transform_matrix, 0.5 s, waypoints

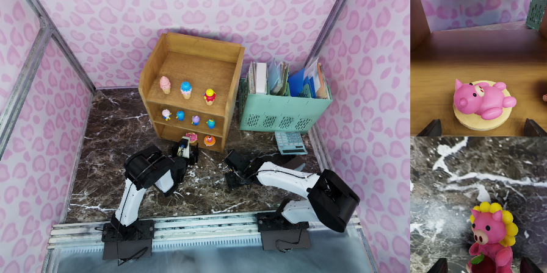R 177 -140 33, 20 12 -97, 28 -96 -6, 63. L 356 56 39, 93 -29 -21, -30 -95 0, 73. Camera -110 2 972, 47 -2 -88, -6 -100 -1
right matrix: 0.939 0.278 0.203 0.177 0.258 -0.958 0.121 -0.140 0.229 -0.062 -0.972 0.033; gripper: 0.063
left matrix: 0.195 -0.297 0.935 0.356 -0.063 -0.955 -0.290 0.056 0.979 -0.002 -0.205 0.039; gripper: 0.073

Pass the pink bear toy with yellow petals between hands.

right matrix: 0.938 0.279 0.206 0.180 0.260 -0.959 0.114 -0.141 0.229 -0.053 -0.972 0.018; gripper: 0.061
left matrix: 0.166 -0.306 0.937 0.295 -0.038 -0.952 -0.304 0.075 0.985 0.015 -0.170 0.085; gripper: 0.072
